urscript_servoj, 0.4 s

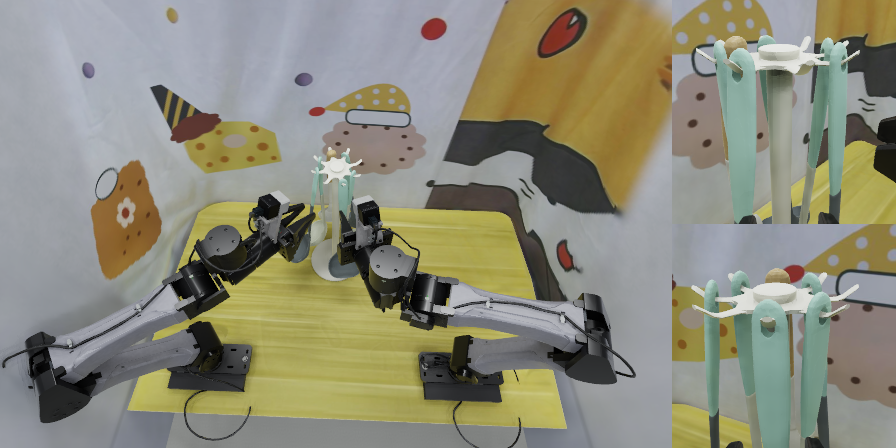R joints 74 65 53 9 53 3, 219 -20 361, 93 36 -5, 36 -93 -1, 30. L joints -52 45 39 6 -8 -1, 225 73 351, 73 -69 0, -69 -73 0, 30. Camera -165 0 926, 54 1 -84, 4 -100 1
servoj([1.2884, 1.1402, 0.9189, 0.1644, 0.9272, 0.0566]) # right
rq_move(172) # right
servoj([-0.9028, 0.7813, 0.6829, 0.1060, -0.1355, -0.0096]) # left
rq_move(172) # left

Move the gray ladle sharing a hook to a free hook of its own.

servoj([1.3364, 1.0597, 0.8365, 0.1691, 0.9187, 0.0556]) # right
rq_move(173) # right
rq_move(171) # left
